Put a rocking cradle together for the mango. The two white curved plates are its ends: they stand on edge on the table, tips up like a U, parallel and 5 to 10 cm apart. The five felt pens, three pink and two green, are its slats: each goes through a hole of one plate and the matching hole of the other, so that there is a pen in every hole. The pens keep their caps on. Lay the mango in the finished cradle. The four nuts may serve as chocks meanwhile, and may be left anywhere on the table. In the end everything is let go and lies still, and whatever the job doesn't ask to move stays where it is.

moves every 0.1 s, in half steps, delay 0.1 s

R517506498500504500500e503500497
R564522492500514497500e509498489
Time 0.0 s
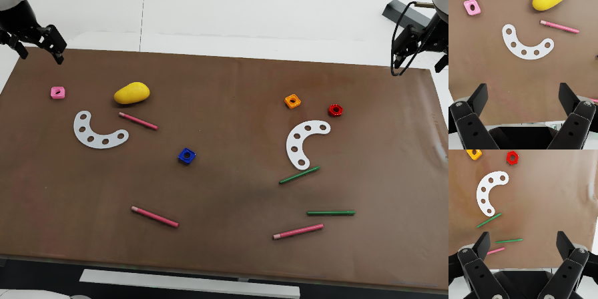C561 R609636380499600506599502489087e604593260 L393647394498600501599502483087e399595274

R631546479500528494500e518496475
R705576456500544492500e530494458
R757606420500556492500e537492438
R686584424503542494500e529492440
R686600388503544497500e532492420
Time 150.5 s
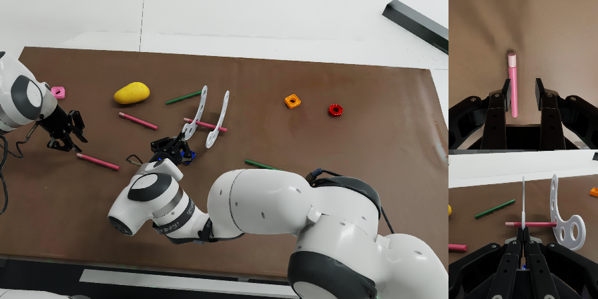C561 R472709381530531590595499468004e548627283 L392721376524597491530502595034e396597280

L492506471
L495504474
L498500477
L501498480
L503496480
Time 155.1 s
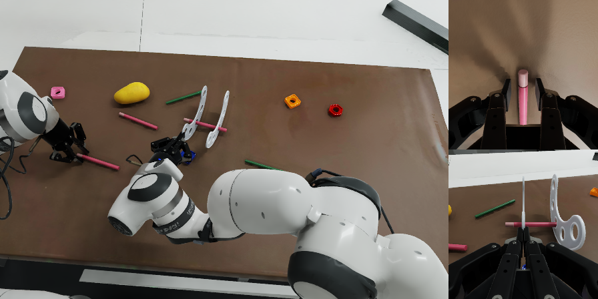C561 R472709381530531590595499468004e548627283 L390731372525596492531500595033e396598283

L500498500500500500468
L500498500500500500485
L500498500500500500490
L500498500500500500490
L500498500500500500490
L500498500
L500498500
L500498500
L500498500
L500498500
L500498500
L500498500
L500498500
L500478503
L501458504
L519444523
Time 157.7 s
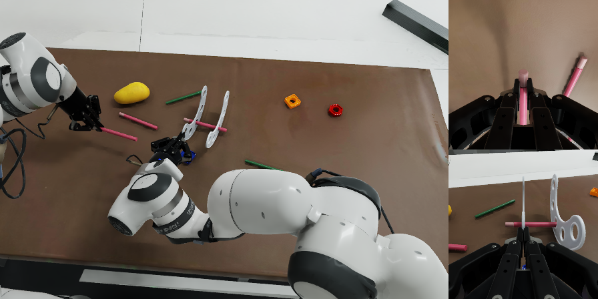C561 R472709381530531590595499468004e548627283 L406715391526596494530497595011e399599287

L543502564493496498490
L545506568493494498490
L553506577493494498490
L542508562494494500490
L545514565494496500490
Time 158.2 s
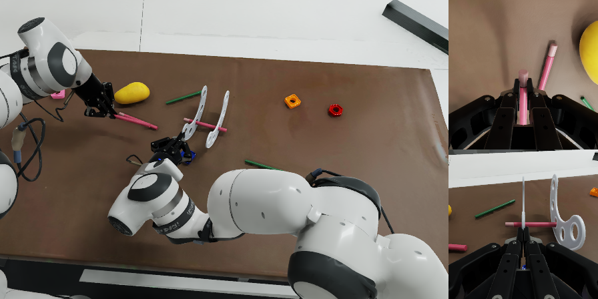C561 R472709381530531590595499468004e548627283 L416714402527596494529497596011e402603295

L547518568493494498490
L553520577493494498490
L539518562493496498490
L543524564494496500490
L549526567494494500490
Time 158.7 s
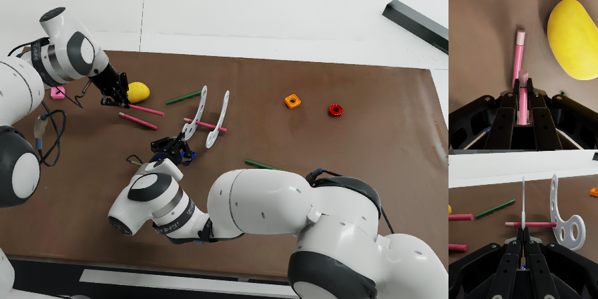C561 R472709381530531590595499468004e548627283 L425715413528596494528498596011e404610304

L557528573494494500490
L545524559494494500490
L551530554493496498490
L552532550494494497490
L547528541496494498490
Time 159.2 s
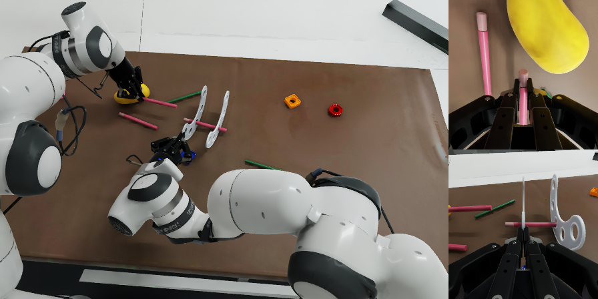C561 R472709381530531590595499468004e548627283 L434719423529596494526498596011e408617312

L545530524494496500490
L542528510494496500490
L532524502
L525516501
L521510502
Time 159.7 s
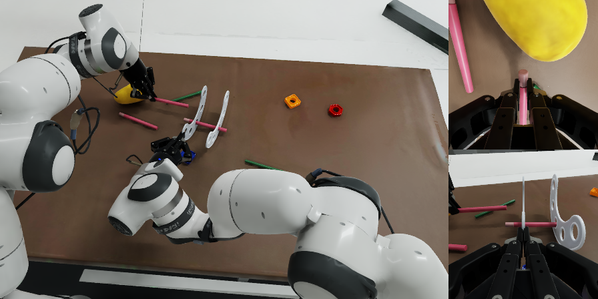C561 R472709381530531590595499468004e548627283 L443723425530595493526499597011e410622316

L520506503
L521506505499498501490
L515508505
L514508506
L513508505
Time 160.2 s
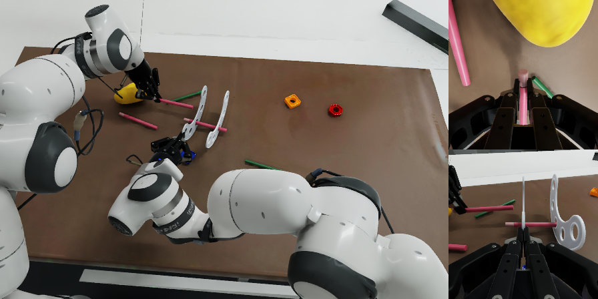C561 R472709381530531590595499468004e548627283 L447723424530595492527500596011e412622316

L511508506
L510508507
L507508507
L505510506
L504510507
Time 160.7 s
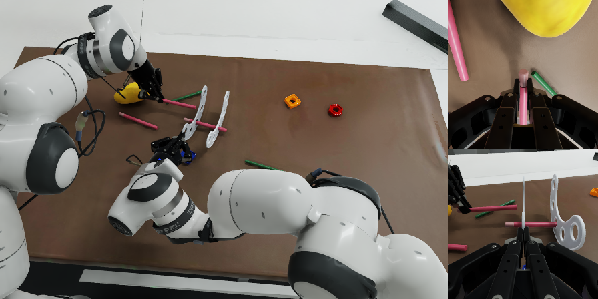C561 R472709381530531590595499468004e548627283 L449722424530595492527500596011e412622316

L504510507
L501510507
L501510507
L501510507
L501510507
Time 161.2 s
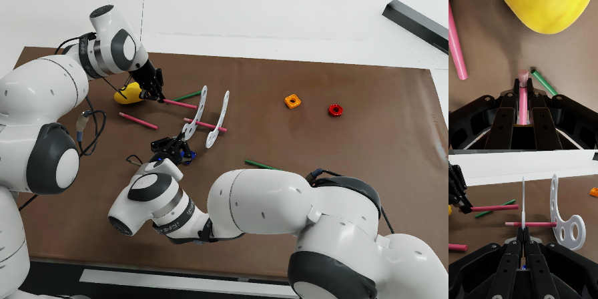C561 R472709381530531590595499468004e548627283 L450722424530595492527500596011e412622316

L501510507
L498508507
L498504504
L497502503
hold
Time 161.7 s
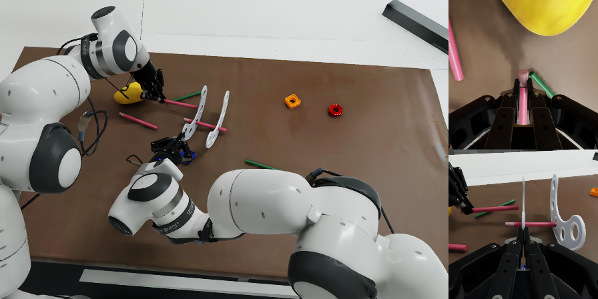C561 R472709381530531590595499468004e548627283 L450724425530595492525500597011e413623317

hold
hold
L496498498
L496500498
L496500498
L496500498
L496500498
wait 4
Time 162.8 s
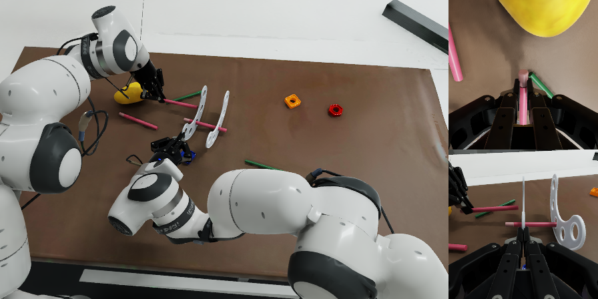C561 R472709381530531590595499468004e548627283 L450724425529595492525500597011e413623317

hold
L501498499
hold
L504498499
L506498497
L509498497
L510498496
L511498498
L513498496
L513498496
L513498496
L513498496
L513498496
L511498498
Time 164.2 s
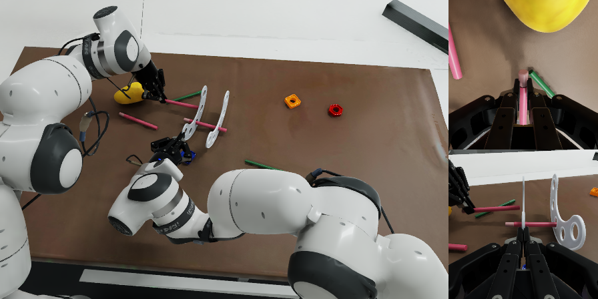C561 R472709381530531590595499468004e548627283 L451724424529595492525501597011e413623317

L509498497
L504498499
L501498501
L501498501
hold
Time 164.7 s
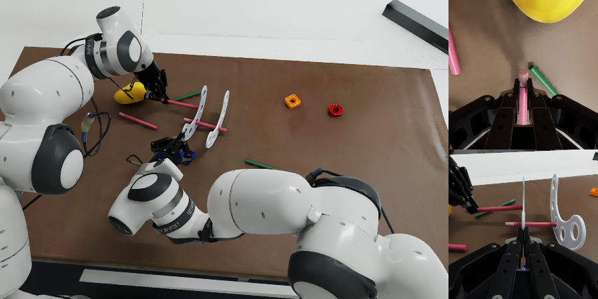C561 R472709381530531590595499468004e548627283 L453724424529595492525501597011e414623317

L503498500
hold
L503500500
L503500500
L503500500
L503500500
L503500500
L503500500
L503500500
L503500500501502499490
L503500500
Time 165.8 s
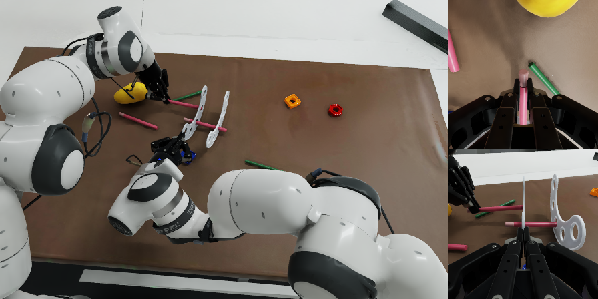C561 R472709381530531590595499468004e548627283 L454724424529595492525501597011e414623317

L503500497
L503500497
hold
L503500497
hold
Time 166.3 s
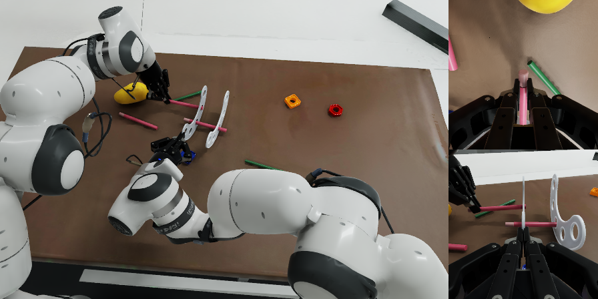C561 R472709381530531590595499468004e548627283 L455724424529595492526500597011e414623317

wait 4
L504500496
L511500495
L516500493
L519500491
L519500491
L519500491
L517500492
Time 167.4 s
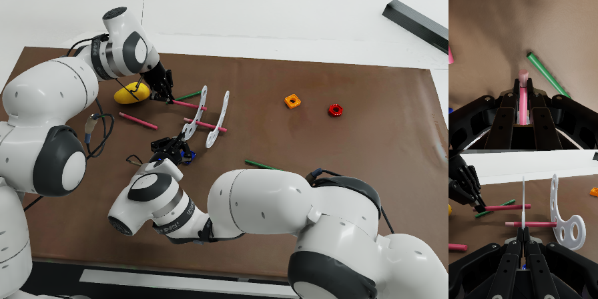C561 R472709381530531590595499468004e548627283 L458723423530595492527500596011e415623316

L517500492499498499490
L516500491
L516500491
L519500491
L519500491
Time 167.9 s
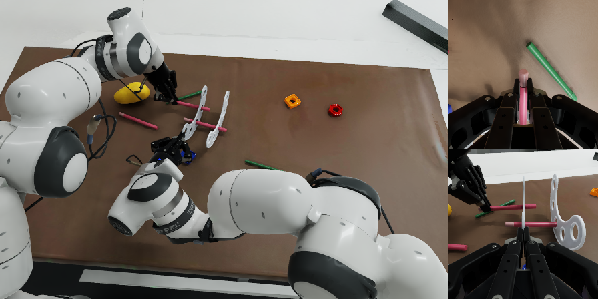C561 R472709381530531590595499468004e548627283 L461723422530595492528499596011e416623316

L519500491
L519500491
L519500491
L519500491
L517500489
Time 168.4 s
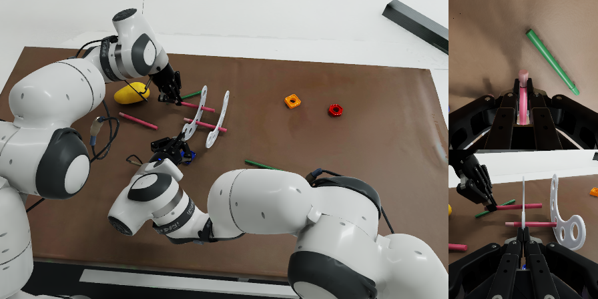C561 R472709381530531590595499468004e548627283 L465723422530595492528499596011e417623316

L517500489
L516500491
L516500491499498499490
L514500489
L513500491
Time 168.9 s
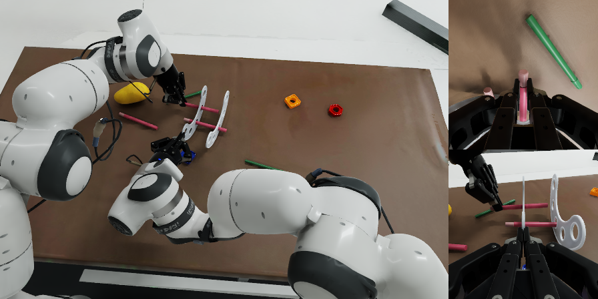C561 R472709381530531590595499468004e548627283 L469723421530595492528499596011e418623316

L512500492
L510500493
L509500492
L507500493
L504500493
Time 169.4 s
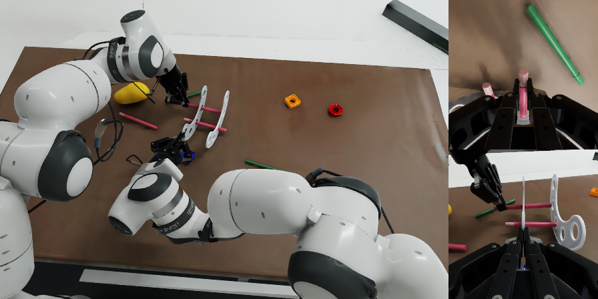C561 R472709381530531590595499468004e548627283 L471723420531595492529499596011e419623315

L503500494
L503500494
L503500494
L503500494
L503500494
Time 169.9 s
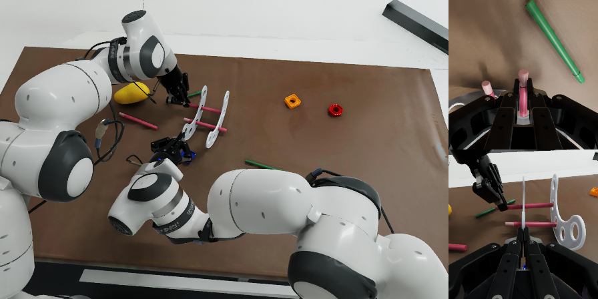C561 R472709381530531590595499468004e548627283 L472723420531595492528499596011e419623315

L503500494
L503500494
L503500494
L503498494
L503498494
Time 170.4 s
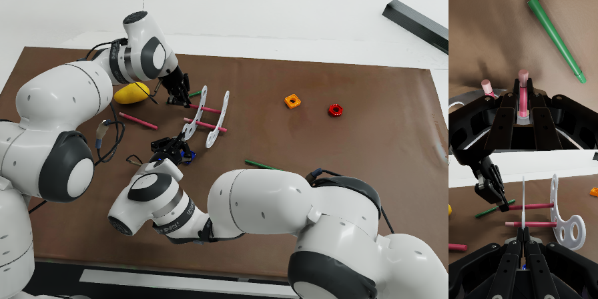C561 R472709381530531590595499468004e548627283 L472723419531595492527500596011e419623315

L503496497
L503496497
L503496497
L503496497
L503496497
L503496497
L503496497
L503496497
L504496496
L504498496
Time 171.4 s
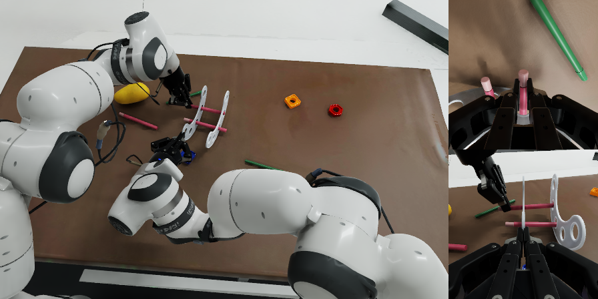C561 R472709381530531590595499468004e548627283 L473723419531595492527500596011e420623315

L504498496
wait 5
L503500500
L506500500
L507500499
L510500499
